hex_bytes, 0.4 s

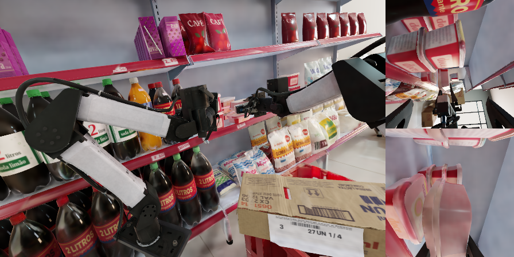R 232 149 741, -38 4 92, -1 -100 4, 34. L 49 112 590, 25 0 97, 13 -99 -3, 91. Camera 813, -5 28 96, 98 19 0

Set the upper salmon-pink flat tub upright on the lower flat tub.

8928FF62586285C8A9E9983D76573C716627935000
